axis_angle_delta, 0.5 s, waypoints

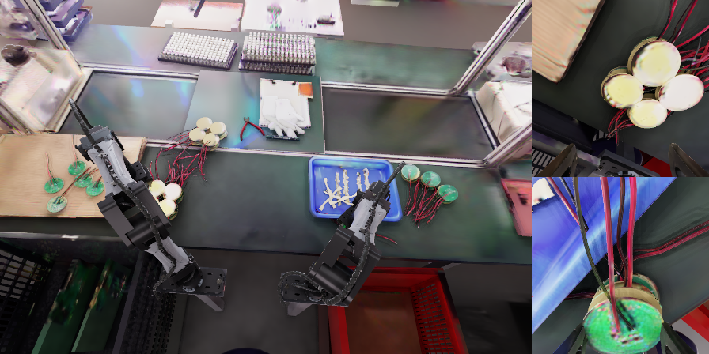R 186 -310 50, 7 -5 -100, -71 -71 -2, 61. L 232 385 147, -1 -1 -100, 60 -80 0, 75. Camera -160 -32 964, 50 2 -87, 7 -100 2

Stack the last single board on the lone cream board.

right position: -0.2 0.1 3.2; rotation: 0.62 0.78 0.09 1.2; gripper: 7.6
left rotation: -0.64 0.77 0.00 0.1; gripper: 7.6
